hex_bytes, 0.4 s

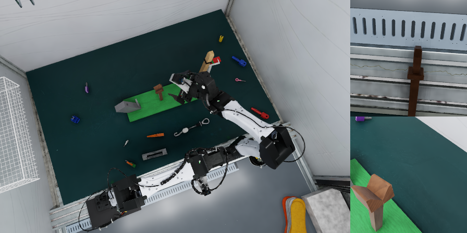R 0 897 370, -77 47 44, 40 -18 90, 91. L 92 1009 17, 7 100 -3, -92 6 -39, 32. Camera 1093, 0 97 25, 100 0 0

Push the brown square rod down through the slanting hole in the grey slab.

80080080080080080000086F7BD82B7D7811875A61
